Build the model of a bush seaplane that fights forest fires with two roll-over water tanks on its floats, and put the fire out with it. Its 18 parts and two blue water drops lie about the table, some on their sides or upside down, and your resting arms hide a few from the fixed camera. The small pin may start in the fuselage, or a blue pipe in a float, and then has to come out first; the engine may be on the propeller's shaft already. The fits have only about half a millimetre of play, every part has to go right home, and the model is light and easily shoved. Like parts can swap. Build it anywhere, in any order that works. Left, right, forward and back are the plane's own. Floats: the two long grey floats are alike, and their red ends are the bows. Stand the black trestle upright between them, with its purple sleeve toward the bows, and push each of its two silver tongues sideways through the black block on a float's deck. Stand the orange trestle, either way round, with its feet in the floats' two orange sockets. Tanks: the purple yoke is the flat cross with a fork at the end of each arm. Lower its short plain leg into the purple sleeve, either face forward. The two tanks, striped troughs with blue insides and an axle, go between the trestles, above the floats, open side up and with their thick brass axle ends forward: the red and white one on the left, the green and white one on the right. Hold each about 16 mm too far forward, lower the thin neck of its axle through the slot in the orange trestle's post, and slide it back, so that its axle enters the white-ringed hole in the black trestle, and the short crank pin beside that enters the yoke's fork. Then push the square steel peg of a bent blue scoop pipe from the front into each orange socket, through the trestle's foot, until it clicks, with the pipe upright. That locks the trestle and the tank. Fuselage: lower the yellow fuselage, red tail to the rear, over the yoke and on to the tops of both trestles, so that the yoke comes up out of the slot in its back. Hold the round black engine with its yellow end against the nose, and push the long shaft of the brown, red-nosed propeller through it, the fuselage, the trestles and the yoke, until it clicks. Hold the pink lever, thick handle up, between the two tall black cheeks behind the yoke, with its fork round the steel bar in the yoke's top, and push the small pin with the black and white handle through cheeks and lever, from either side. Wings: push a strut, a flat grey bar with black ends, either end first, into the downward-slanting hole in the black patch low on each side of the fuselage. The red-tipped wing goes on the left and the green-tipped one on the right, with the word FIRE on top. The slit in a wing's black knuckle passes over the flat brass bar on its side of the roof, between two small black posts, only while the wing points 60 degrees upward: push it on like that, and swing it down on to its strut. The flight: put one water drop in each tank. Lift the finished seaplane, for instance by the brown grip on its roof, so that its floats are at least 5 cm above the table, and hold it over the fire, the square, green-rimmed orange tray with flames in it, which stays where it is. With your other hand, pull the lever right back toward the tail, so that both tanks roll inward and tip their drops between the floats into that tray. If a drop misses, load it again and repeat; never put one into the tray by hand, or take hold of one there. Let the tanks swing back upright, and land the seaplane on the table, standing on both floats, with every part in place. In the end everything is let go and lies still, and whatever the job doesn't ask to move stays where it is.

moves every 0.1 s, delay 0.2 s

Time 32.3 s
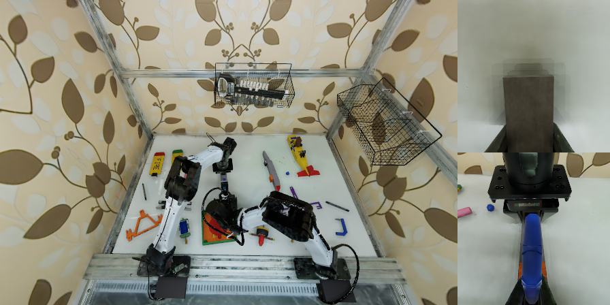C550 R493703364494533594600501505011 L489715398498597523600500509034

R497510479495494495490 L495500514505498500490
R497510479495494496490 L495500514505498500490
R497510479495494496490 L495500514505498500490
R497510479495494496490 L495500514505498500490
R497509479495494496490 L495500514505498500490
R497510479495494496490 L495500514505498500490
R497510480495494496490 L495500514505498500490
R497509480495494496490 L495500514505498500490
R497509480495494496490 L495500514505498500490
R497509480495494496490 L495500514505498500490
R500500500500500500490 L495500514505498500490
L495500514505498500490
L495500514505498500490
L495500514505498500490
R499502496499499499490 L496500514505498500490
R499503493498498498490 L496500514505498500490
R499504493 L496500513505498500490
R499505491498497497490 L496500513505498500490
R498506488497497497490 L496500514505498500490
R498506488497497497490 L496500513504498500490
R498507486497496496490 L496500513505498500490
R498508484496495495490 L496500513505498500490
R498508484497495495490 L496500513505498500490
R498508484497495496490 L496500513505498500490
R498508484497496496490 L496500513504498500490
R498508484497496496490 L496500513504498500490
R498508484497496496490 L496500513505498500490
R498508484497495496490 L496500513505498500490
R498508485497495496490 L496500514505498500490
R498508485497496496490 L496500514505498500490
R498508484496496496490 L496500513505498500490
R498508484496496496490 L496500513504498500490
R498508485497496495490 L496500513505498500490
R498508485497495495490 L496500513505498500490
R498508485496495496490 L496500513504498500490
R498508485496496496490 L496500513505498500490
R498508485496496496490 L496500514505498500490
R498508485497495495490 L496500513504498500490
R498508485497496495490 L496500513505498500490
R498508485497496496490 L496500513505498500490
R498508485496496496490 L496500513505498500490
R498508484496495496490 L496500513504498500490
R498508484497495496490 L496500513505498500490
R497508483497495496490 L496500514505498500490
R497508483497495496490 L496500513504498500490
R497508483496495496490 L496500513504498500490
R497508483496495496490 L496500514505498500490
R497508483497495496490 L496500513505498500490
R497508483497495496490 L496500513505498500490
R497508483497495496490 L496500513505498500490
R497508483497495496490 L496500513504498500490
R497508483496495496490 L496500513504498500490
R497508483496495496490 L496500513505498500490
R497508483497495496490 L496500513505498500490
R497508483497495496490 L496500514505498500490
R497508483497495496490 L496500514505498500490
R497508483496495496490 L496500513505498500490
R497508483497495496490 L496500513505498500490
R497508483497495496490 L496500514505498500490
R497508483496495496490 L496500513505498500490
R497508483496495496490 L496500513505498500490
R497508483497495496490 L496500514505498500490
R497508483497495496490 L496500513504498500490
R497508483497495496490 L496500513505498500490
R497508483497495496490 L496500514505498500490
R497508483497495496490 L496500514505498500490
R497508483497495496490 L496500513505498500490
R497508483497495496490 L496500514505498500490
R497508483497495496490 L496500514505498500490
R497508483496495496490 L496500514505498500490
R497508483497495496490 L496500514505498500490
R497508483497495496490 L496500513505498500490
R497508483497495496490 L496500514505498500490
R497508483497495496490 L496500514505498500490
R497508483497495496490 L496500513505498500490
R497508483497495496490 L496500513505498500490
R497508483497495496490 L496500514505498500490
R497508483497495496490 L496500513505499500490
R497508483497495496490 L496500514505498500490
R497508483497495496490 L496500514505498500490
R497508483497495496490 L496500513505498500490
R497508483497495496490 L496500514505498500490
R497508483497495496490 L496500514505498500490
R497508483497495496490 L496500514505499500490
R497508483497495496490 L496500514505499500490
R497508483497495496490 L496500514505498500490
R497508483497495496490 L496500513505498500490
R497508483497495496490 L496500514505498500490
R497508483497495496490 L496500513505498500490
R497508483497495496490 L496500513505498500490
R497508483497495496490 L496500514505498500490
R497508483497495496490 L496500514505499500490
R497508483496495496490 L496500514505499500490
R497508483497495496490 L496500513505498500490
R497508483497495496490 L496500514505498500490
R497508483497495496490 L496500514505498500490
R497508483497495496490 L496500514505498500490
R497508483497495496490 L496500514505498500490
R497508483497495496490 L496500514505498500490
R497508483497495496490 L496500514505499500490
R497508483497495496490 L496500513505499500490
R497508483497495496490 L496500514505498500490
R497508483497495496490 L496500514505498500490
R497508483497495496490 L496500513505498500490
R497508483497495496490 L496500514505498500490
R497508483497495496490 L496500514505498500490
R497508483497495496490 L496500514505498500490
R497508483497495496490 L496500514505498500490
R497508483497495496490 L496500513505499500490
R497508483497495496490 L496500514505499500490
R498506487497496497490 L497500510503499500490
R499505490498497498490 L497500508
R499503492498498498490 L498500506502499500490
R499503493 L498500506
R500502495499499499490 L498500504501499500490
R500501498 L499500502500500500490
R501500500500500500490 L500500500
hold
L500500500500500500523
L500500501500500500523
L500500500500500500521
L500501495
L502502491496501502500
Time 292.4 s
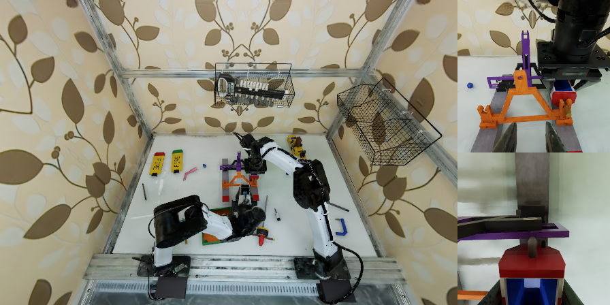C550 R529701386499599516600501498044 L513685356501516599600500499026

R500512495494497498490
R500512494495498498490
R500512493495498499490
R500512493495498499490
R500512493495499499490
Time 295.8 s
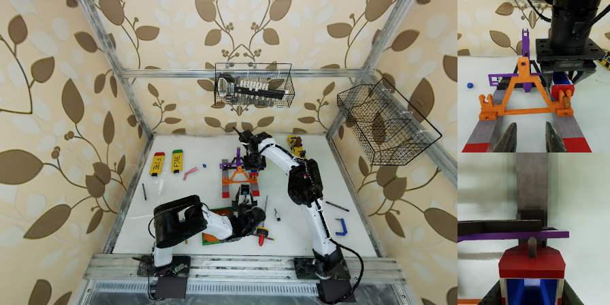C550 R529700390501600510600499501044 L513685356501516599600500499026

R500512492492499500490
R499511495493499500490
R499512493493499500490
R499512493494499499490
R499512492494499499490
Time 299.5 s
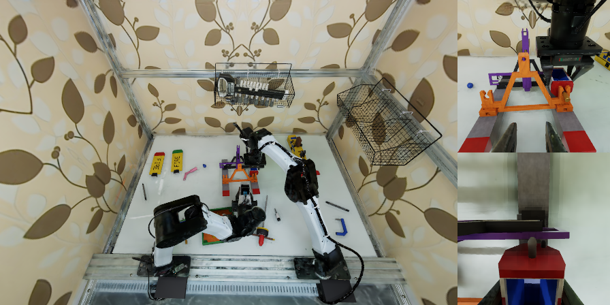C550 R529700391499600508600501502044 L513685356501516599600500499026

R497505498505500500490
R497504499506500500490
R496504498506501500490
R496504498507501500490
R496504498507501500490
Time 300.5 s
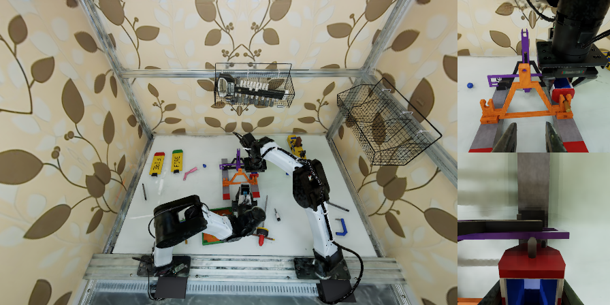C550 R529701389499598521600500504044 L513685356501516599600500499026

R497502496507501501490
R497502496507501501490
R497502494505501501490
R498502493503501501490
R498501493
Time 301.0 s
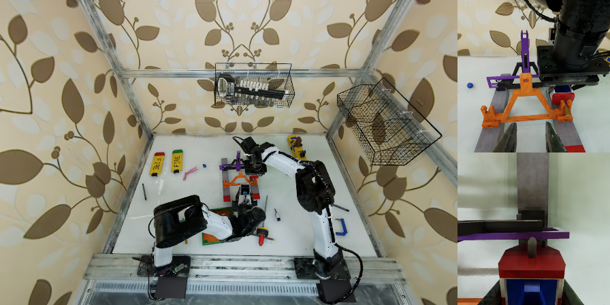C550 R529702388499596529600500504044 L513685356501516599600500499026

R497500494
R497499495
R497498497
R497498497
R497498497
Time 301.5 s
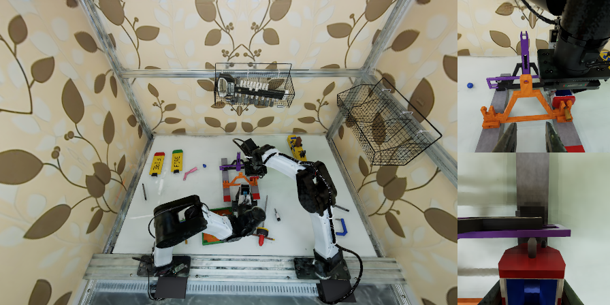C550 R529703387499595530600500504044 L513685356501516599600500499026

R497498497
R497498497
R497498497
R497498497
R497498497
R497498497
R497498497
R497498497
R497498497
R497498497
R497498497
R497498497
R497498497
R497498497
R497498497
R497498497
R497498497
R497498497
R497498497
R497498497
R497498497
R497498497
R497498497
R497498497
R497498497
R497498497
R497498497
R497498497
R498498497
R500499497
R500499497499501501490
R501500497
R502500497
R501501496497500500490
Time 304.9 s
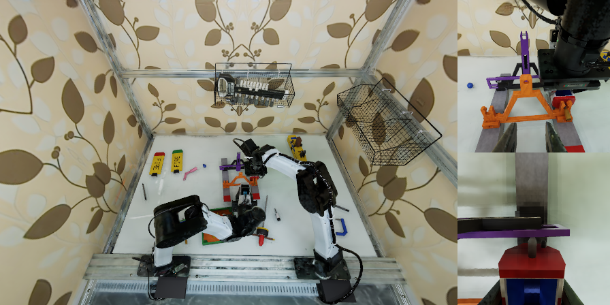C550 R529703387499595530600500504044 L513685356501516599600500499026

R501502495496500500490
R501502494495500500490
R501502494493499499490
R501502493492499499490
R501502493491499499490
R501502493491499500490
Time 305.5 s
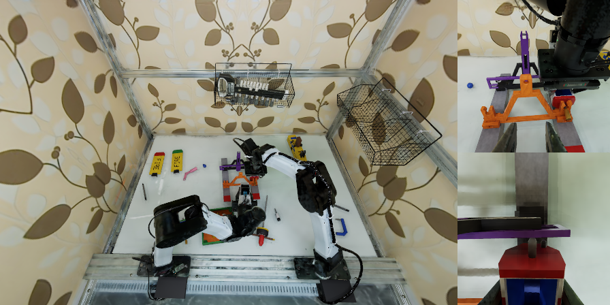C550 R529704387499596528600500504044 L513685356501516599600500499026

R501502493491499499490
R501502493491498499490
R501501493491498499490
R501501492491498500490
R501501492491498500490
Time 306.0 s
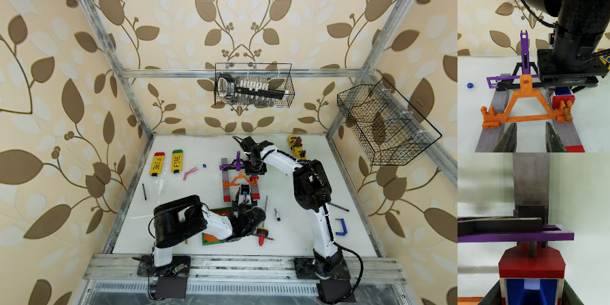C550 R529704387500598521600500504044 L513685356501516599600500499026

R501500492491498500490
R500500493492498499490
R500499494493498499490
R500499494495499499490
R500499494496499500490
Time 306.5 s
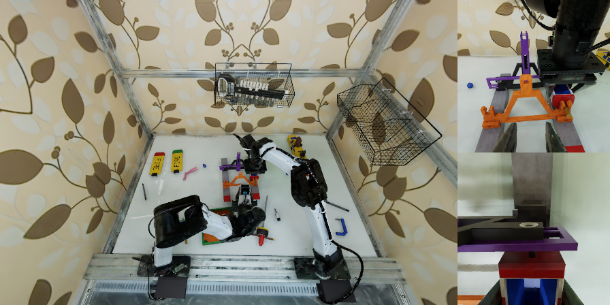C550 R529705387499599514600500504044 L513685356501516599600500499026

R500498494497499500490
R500498494497499500490
R500498494497499500490
R500498495
R500498495
R500498495
R499498495
R499498495
R499498495
R499498495
R499498495
R500498496
R500498496
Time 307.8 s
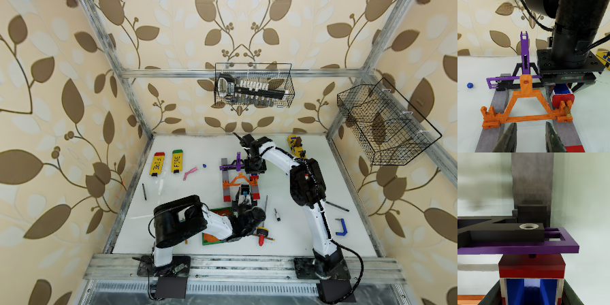C550 R529705387499599513600500505044 L513685356501516599600500499026

R501498496
R501498496
R501498496
R501498496
R501498496
R501498496
R501498497
R501498497
R501498498
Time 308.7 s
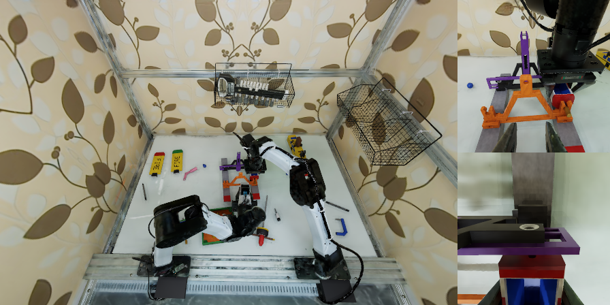C550 R529705387499599511600501505044 L513685356501516599600500499026

R501498500
R501497501
R501497502
R500497502
R500497502
R500497502
R501497502
R500497502
R500497502
R500497502
R500497502
R500497502
R500497502
R500497502
R500496502
R499495501501500501490
R499495500
R499495500
R499495501
R499495501
R499495501
R499495501
R499495501
R499495501
R499495501
R499495501
R499495501
R499495501
R499495501
R499495501
R499495501
R499496501
R499496501
R499495501
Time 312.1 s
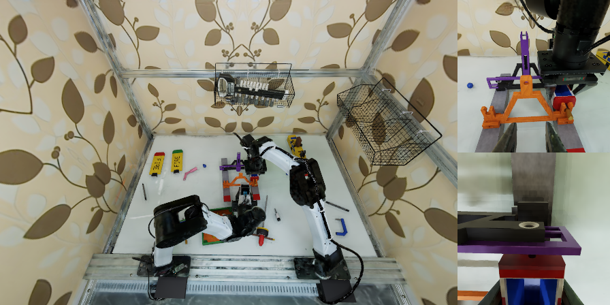C550 R530705386499600509600501505044 L513685356501516599600500499026

R499495501
R499496501
R499495501
R499496501
R499496502
R499496502
R499495502
R499496502
R499496502
R499495502
R498495502
R498494503
R498492503
R498492503
R497492505503500502490
R497493506504500502490
R496493506504500502490
R497493506504500502490
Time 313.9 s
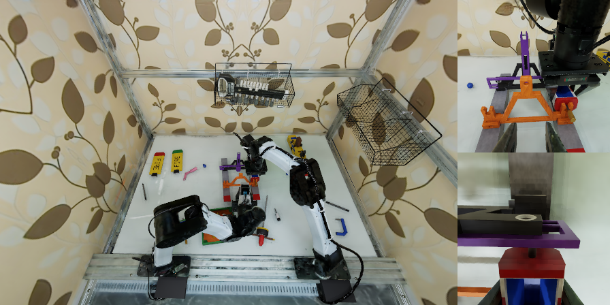C550 R530705385499600507600500505044 L513685356501516599600500499026

R497493506504500502490
R497493506504500502490
R497493506504500502490
R497493506504500502490
R497493505503500502490
R498494505503500502490
R498497504
R498498504
R499499503
R499499503
R499499503
R499499503
R499499503
R499499503
R499499503
R499499503
R499499503
R500499502
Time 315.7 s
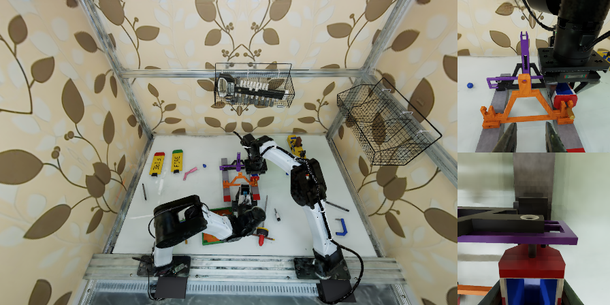C550 R529704385498600509600502505044 L513685356501516599600500499026

hold
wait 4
R500502500
R499503500
R499504499499500501490
R499504499
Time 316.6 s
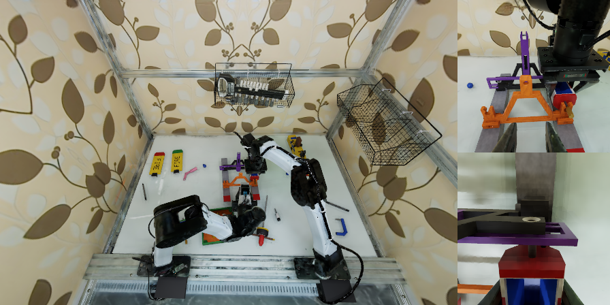C550 R529704386497599510600502505044 L513685356501516599600500499026

R499504499
R499503499
R499502499
R499502499
hold
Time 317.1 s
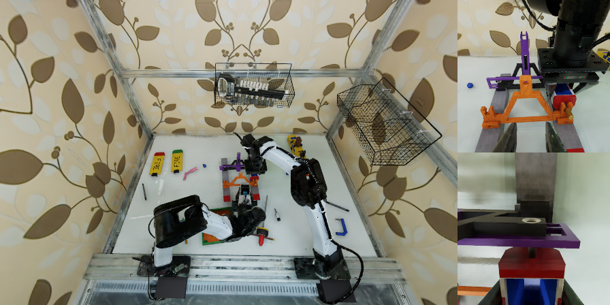C550 R529704385497599510600502505044 L513685356501516599600500499026

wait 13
R500502500
R500502500500501500490
R499502500
R499501501
hold
R500500503501501500490
R500500504
R499500505502501500490
R499500506503501500490
R499500507503501500490
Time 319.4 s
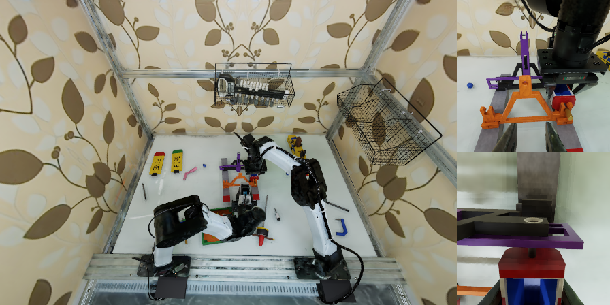C550 R529704385497599510600503505044 L513685356501516599600500499026

R500500506503501500490
R500500506
R500500506503501500490
R500499505
R501499505
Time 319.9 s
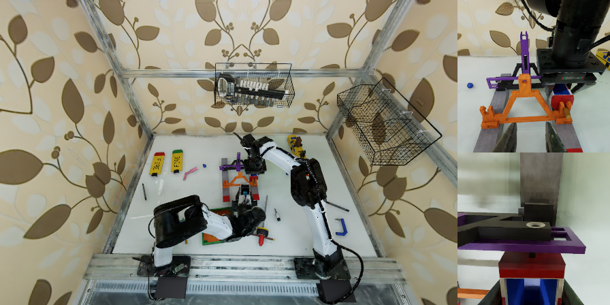C550 R528705386496599511600504505044 L513685356501516599600500499026

R501498504
R501498504
R501498504
R501498504
R501498504
R501498504
R501498503
R501498503
R501498502
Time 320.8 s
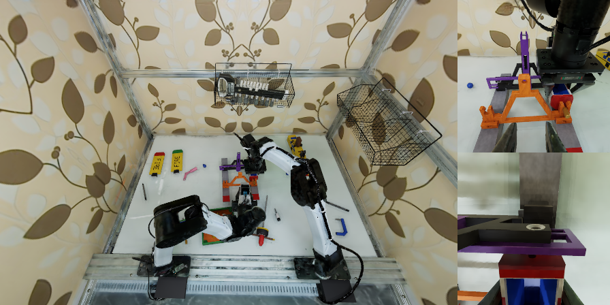C550 R528705387496599512600504505044 L513685356501516599600500499026

R501498502
R501498502
R501498502
R500498502
R500498502
R500498502
R501498502
R500498502
R501499501
R501499500500500499490
R502500500
R502500499
R502500499
R502500499
R502500499
R502500499
R502500499
R502500499
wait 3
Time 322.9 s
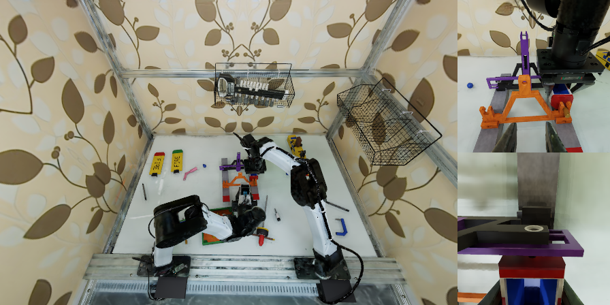C550 R529705387496599513600503505044 L513685356501516599600500499026

R501499500
hold
R500499501
R500499502501500499490
R500498503
R500498504502500500490
R500498504
R499498504
R499498504
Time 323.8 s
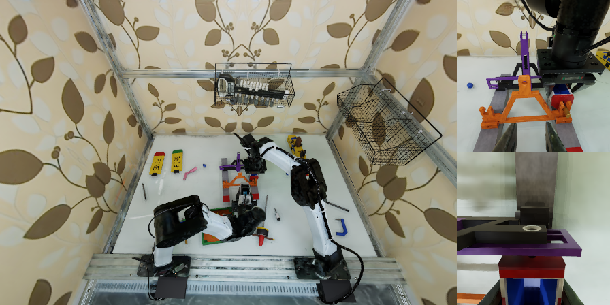C550 R529705388497599513600502505044 L513685356501516599600500499026

R499498504
R499499504
R498499503
R498498503
R498499503
R499498504
R499499504
R498498503
R498499503
R498499503
R499498503
R498499503
R498498504
R498497505503500501490
R498497505
R498497505
R498496504
R498496504
R498497504
R498497505
R498496505
R498496505
R498496505
R498496504
R498497505
R498497504
R498497504
R497496505
R497495506
R497495506
R497495506
R497494506503500501490
R497495506
R497495506
R498495506
R498495506
R497495505
R497495505
R497495505
R498495506
R498495505
R497495505
R497496504
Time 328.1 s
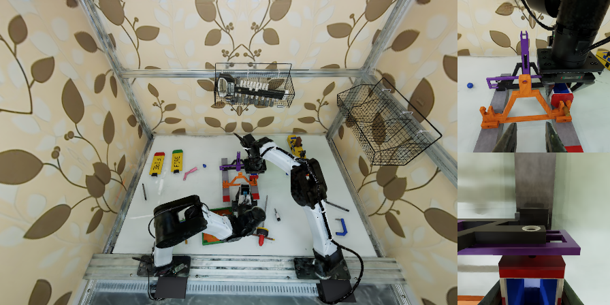C550 R529705388497599515600502505044 L513685356501516599600500499026

R498496504
R498496503
R498497502
R498497501
R498497501
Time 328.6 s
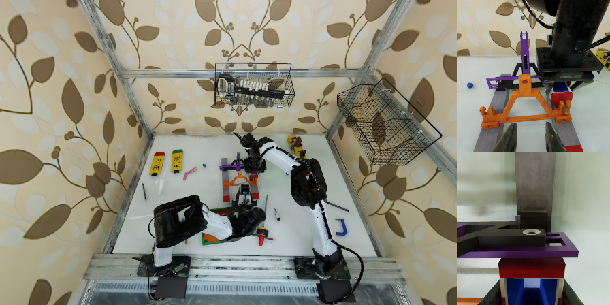C550 R529704389497599516600502505044 L513685356501516599600500499026

R498497501
R498497501
R498497501
R498497501
R498497501
R497497500
R498497500
R498499500499499500490
R499502500
R499502500498500499490
R500505499497500499490
R501505500497500498490
R501509499496500498490
R502512498495500497490
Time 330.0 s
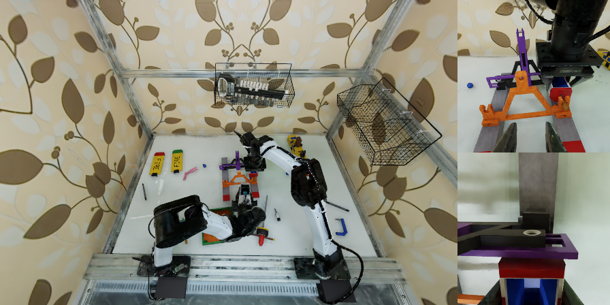C550 R528702390497598518600503505044 L513685356501516599600500499026

R502514498495500497490
R502514498495500497490
R502514498496500497490
R501513498496500497490
R502513497496500497490
